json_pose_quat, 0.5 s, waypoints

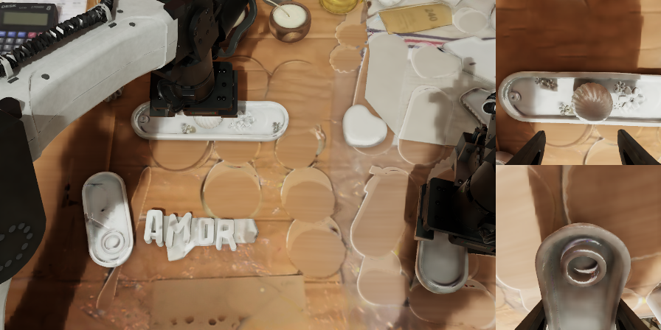R 236 -317 50, -3 2 -100, -25 -97 -1, 61. L 425 14 65, 22 3 -98, 2 -100 -3, 69. Camera 43 -66 625, 46 1 -89, 1 -100 0
{"right": {"position": [0.236, -0.317, 0.050], "rotation": [0.006, -0.992, 0.125, 0.016], "gripper": 0.061}, "left": {"position": [0.425, 0.014, 0.065], "rotation": [0.015, -0.994, -0.006, -0.110], "gripper": 0.069}}

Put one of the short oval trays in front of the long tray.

{"right": {"position": [0.238, -0.317, 0.059], "rotation": [0.003, -0.992, 0.125, 0.002], "gripper": 0.044}, "left": {"position": [0.359, 0.068, 0.085], "rotation": [0.009, -0.996, -0.061, -0.062], "gripper": 0.078}}
